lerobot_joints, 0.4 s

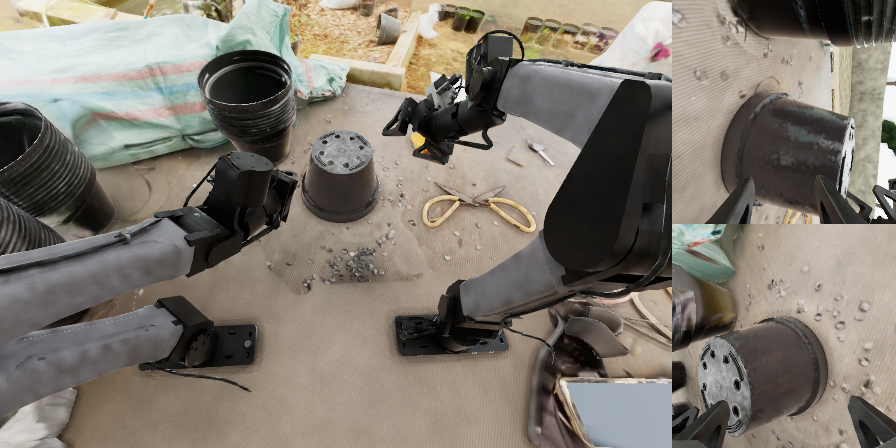R joints -7 86 64 -40 -33 14, 361 -177 153, 45 50 -74, -7 -80 -59, 92. L joints -38 60 23 7 -13 -89, 284 66 113, 80 -32 -51, 40 -34 85, 45. Camera -85 -7 555, 52 -4 -85, -5 -100 1
{"right_j1.pos": -7.1, "right_j2.pos": 86.1, "right_j3.pos": 63.6, "right_j4.pos": -39.7, "right_j5.pos": -32.9, "right_j6.pos": 14.0, "right_grip.pos": 100, "left_j1.pos": -38.0, "left_j2.pos": 60.4, "left_j3.pos": 23.0, "left_j4.pos": 6.7, "left_j5.pos": -13.0, "left_j6.pos": -89.5, "left_grip.pos": 49}

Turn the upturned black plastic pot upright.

{"right_j1.pos": -5.9, "right_j2.pos": 89.4, "right_j3.pos": 60.1, "right_j4.pos": -28.6, "right_j5.pos": -38.9, "right_j6.pos": 19.6, "right_grip.pos": 100, "left_j1.pos": -44.6, "left_j2.pos": 67.7, "left_j3.pos": 18.0, "left_j4.pos": 28.9, "left_j5.pos": -24.1, "left_j6.pos": -103.0, "left_grip.pos": 48}
